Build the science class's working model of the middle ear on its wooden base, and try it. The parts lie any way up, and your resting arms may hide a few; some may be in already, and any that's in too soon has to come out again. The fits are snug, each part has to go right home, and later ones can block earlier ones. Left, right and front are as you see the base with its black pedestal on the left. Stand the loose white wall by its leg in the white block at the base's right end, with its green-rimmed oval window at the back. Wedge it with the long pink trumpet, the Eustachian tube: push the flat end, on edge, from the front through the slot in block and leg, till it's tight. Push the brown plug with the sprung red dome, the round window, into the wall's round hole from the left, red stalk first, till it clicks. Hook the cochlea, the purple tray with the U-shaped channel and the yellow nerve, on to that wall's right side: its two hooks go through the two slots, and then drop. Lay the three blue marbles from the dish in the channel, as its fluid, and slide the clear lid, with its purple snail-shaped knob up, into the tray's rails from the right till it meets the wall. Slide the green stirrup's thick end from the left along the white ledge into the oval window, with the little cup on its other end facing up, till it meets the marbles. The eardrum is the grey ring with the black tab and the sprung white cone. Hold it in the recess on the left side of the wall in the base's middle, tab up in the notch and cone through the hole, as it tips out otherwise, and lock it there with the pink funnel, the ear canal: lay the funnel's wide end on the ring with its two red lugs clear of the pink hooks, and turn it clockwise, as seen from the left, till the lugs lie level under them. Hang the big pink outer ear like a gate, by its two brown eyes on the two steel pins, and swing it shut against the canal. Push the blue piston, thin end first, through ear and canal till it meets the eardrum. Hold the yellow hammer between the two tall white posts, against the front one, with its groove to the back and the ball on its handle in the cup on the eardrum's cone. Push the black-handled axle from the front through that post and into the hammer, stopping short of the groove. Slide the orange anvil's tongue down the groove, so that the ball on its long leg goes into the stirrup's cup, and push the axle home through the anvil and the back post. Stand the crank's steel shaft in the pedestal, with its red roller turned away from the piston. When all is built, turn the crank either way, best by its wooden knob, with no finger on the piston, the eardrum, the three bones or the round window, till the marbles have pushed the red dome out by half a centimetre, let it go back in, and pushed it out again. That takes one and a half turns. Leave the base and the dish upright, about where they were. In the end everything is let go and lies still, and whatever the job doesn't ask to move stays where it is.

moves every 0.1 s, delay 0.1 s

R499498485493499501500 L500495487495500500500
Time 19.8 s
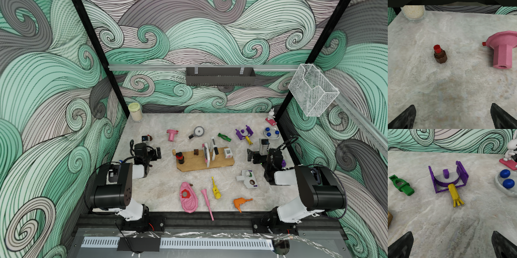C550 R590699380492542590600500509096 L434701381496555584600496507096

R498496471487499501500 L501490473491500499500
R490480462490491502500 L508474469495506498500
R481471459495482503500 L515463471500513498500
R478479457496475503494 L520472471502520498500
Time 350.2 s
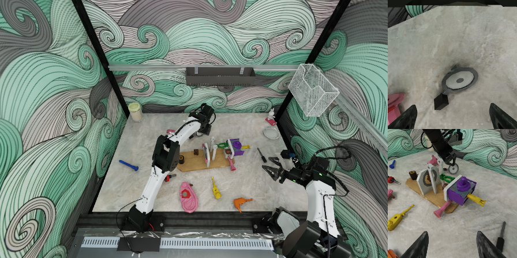C550 R583668341434536566571500570059 L507693414494584554595521479093

L504513504504496503500
L502512504504496503500
L502515504504496503500
L502518503503496503500
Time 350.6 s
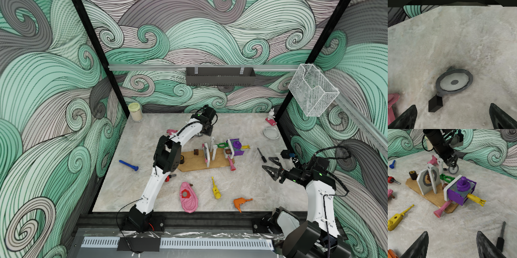C550 R583668341434536566571500570059 L508694414494583556596521480093

L503518502503496503500
L501516503503496503500
L499514503503497503500
L498513503502497503500
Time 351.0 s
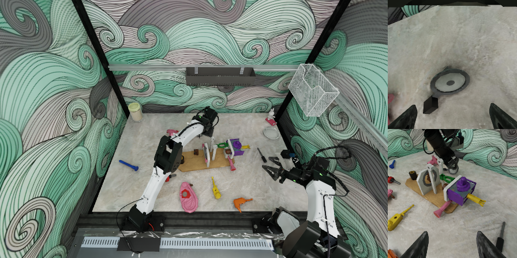C550 R583668341434536566571500570059 L510696413494582556596520481093

L497511503502497503500
L497508504503497503500
L497509504503497503500
L498509503502497503500
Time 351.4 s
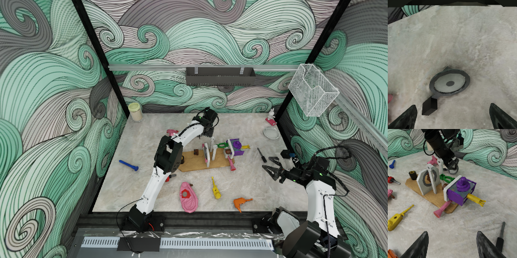C550 R583667341434536566571500570059 L510697414493581558596521482093

L499507501501498503500
L499504500
hold
L499495501
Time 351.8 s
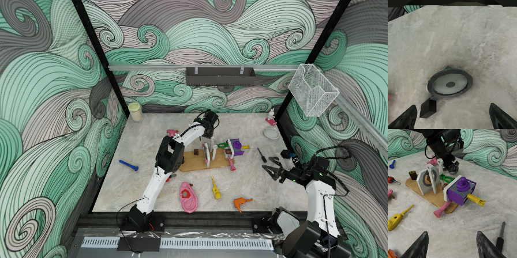C550 R583668341434536566571500570059 L509700414489581558596524484093

L500496501
L500496501
L500496501
L500496501
L500496501
L500496501
L501496500
L501497500
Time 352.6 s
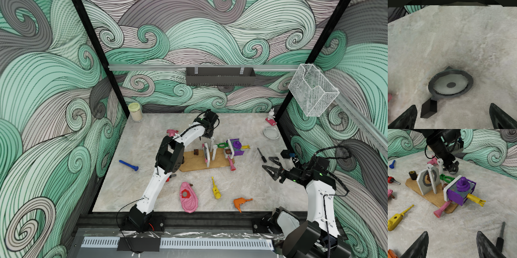C550 R583667341434536566571500570059 L509700414489581558596524484093

hold
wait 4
L498506506
L496513512
L497514511
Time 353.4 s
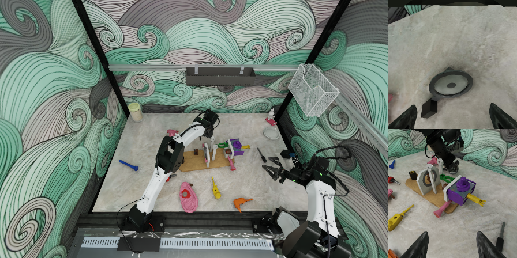C550 R583667341434536566571500570059 L510699415490580559596524484093

L495522513
L494526513
L495525514
L497520511
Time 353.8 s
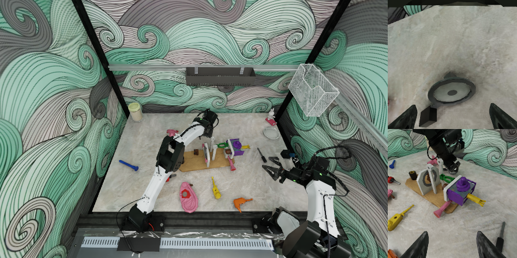C550 R583667341434536566571500570059 L509702417489580558596524485093

L498516510
L499514510
L498515510
L497518510499500500500
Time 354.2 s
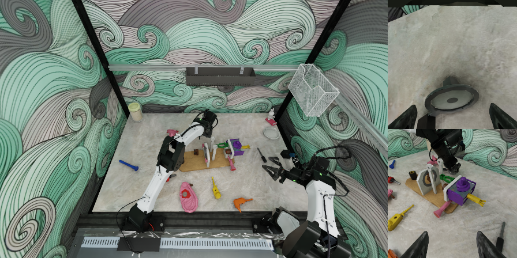C550 R583667341434536566571500570059 L508705419489580559596524485093

L496519509
L496519509
L495517505
L496514503
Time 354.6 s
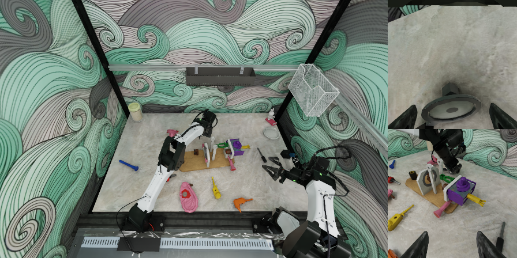C550 R583667341434536566571500570059 L508707422489580559596523486093

L497512502
L497512502
L497512502
L497512502
L497511502
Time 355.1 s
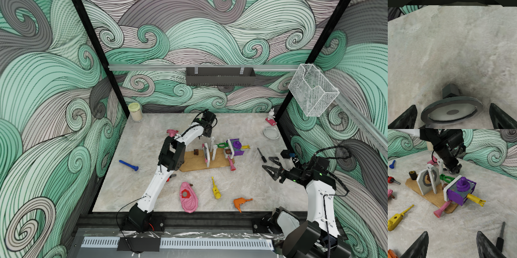C550 R583667341434536566571500570059 L508708422489580559596523486093

L498508501
L500502501
L501499501
hold
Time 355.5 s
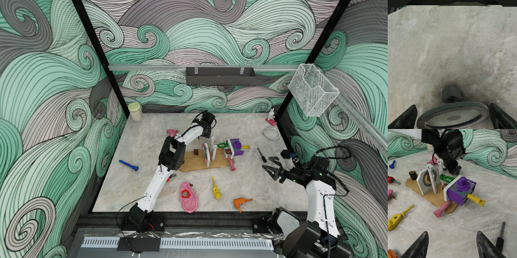C550 R583668341434536566571500570059 L507710422489581557596524485093

hold
hold
hold
L500500499500500501460
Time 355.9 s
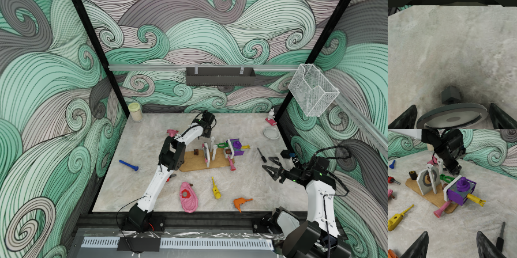C550 R583668341434536566571500570059 L507710422489581558596524485093

L500500499500500501460
L500500499500500501460
L500500499500500501460
L500500499500500501460
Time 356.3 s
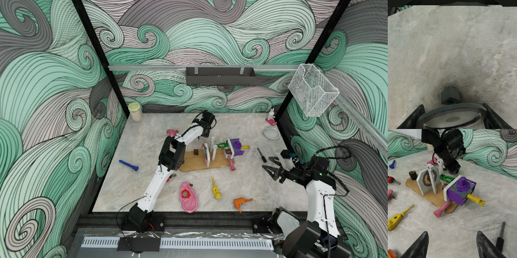C550 R583668341434536566571500570059 L507710422489581558596524485073

L500500499500500501460
hold
hold
hold
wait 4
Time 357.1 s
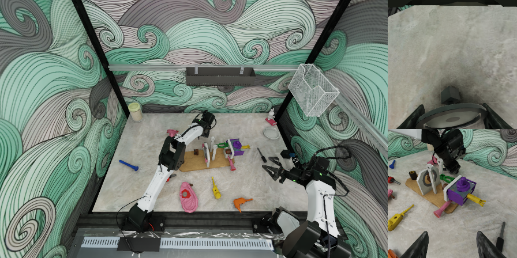C550 R583668341434536566571500570059 L507710422489581558596524485073

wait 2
L499491499
L499482498499500500490
L499473499
L501465501
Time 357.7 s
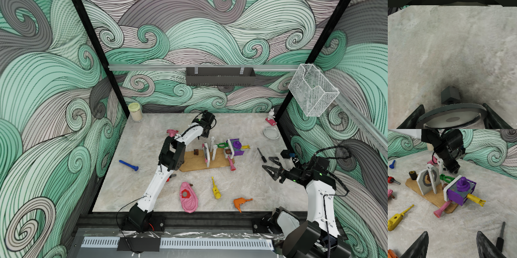C550 R583668341434536566571500570059 L507707422488581557596525485074

R499491506503499495500 L506465492499498493490
R499482512506497489500 L508470480495496488490
R499479520511496483500 L507475473491494481490
R498481526515495480500 L507461475492491475490
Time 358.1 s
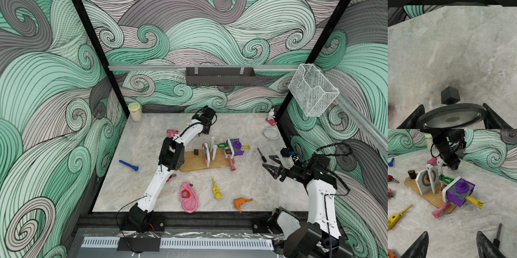C550 R583663344435538566569491572059 L507704419490584553597520486074

R496487530517496480500 L509447480494489470490
R494487534519497480500 L509443484495488468490
R490482537523498481496 L505449485493488469490
R488478539526498482500 L502457484491487471490
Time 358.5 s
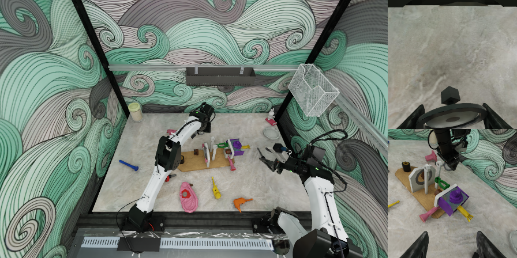C550 R578660351437540567558468575058 L510693414506588547600495495074

R484474538528499485500 L502462483490488472490
R480474537529500488500 L504463482489488472490
R487480528522502492500 L505465485493492478490
R485478524522503495500 L505462486493492478490
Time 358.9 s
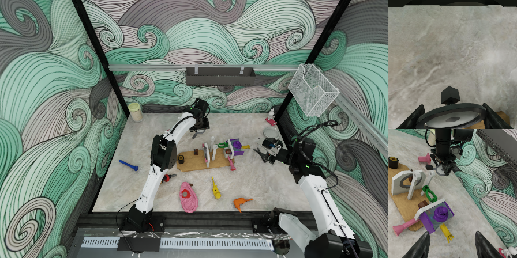C550 R571655359437533571548446568055 L509689411518590540597478507074

R481473523524502497500 L505461485493491477490
R481477519521502498500 L504464487494492480490
R478474516522501501494 L503461487493492479490
R477470514523502503494 L504458487493491478490
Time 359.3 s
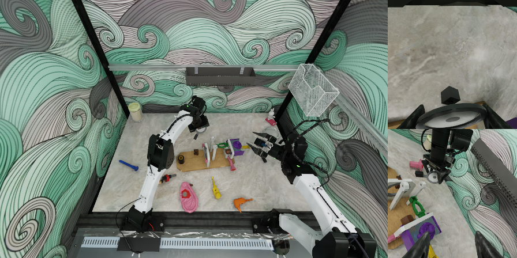C550 R564649365437521575545431557053 L510684408529589535591463519074

R479472510521501503500 L504461487493493480490
R476469507521501506500 L504458486493492479490
R475467504522501508500 L504456484492492478490
R478472502519501508500 L504460485493493480490
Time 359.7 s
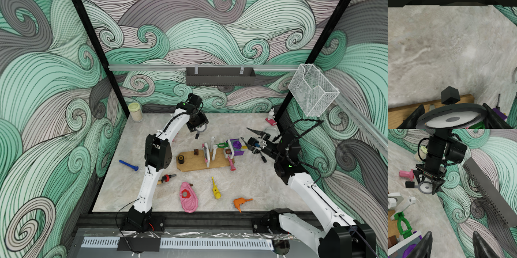C550 R554642367433506574544423546050 L511679406539587530583453529074

R476471498520500510500 L504458484492493479490
R475469494521500512500 L504456483490493478490
R479473494517500511500 L504460485492494480490
R478472490517500514500 L504457484491493479490
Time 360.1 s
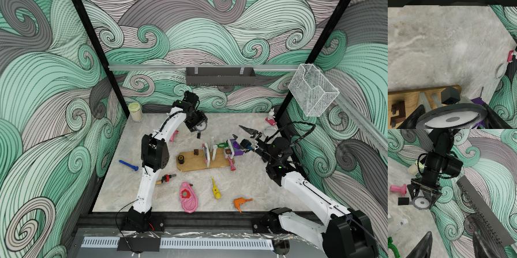C550 R545638366430493571547420538050 L511674404548584526574446539074

R477469487519499517500 L504453482489493477490
R482476489515500515500 L505456484492495480490
R479483488513499515500 L504455483490495479490
R477486487513499516500 L504454481489494478490
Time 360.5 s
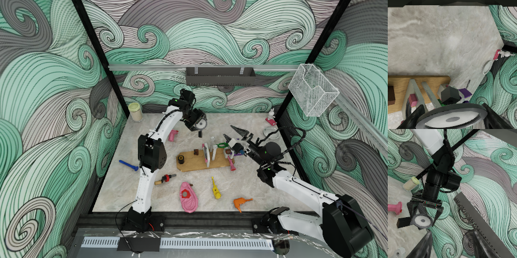C550 R535634363428478566552421532050 L511668402557579523563440549074

R482490489510499515500 L504458482490495481490
R484502494506500511500 L504455481489495480490
R488507500504502510500 L504452481489496478490
R491507502503503508500 L504455481490497480490
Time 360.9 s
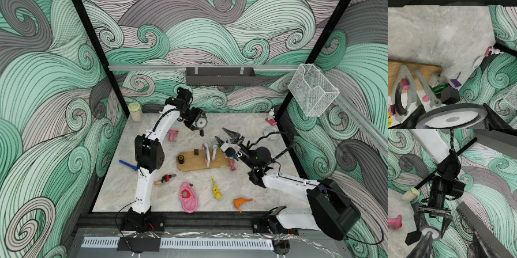C550 R525636362427469561557424529050 L512663399567572518550439561074

R496504500502503507500 L503452479488496479490
R505492497504503507500 L504448478486496477490
R508487496505503507500 L505446476484496475490
R506491496503502505500 L505445476484496474490
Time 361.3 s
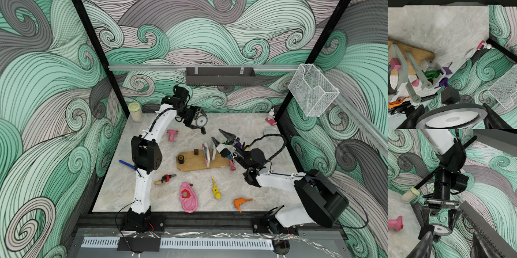C550 R523639363428468561559424529050 L512655395576564513537441572074

R505494497502502505500 L505453480489498479490
R505495497502502504500 L507454482491499480490
R504497497501502504500 L508455484492499481490
R502499498 L507459485493500483490
